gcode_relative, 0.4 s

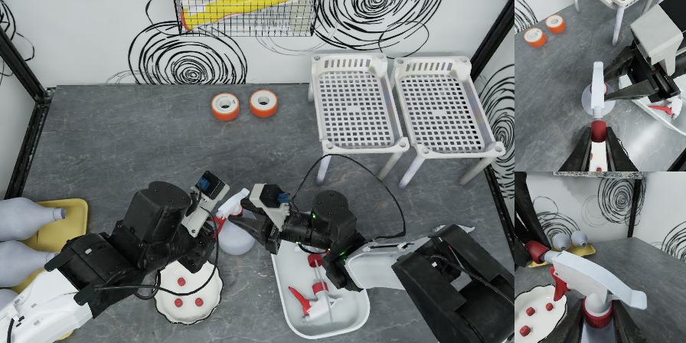R 319 29 148, 31 95 -11, 95 -31 -2, 31. L 270 76 205, 54 -43 -72, -63 -77 -1, 16. Camera 6 1 845, 50 -1 -87, -2 -100 0

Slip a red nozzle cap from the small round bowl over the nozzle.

T1 G91 G1 X0.0 Y0.0 Z0.0 A0.0 B0.0 C0.0 S25.2
T2 G91 G1 X-0.5 Y-0.2 Z-0.1 A0.0 B-0.2 C0.0 S9.2
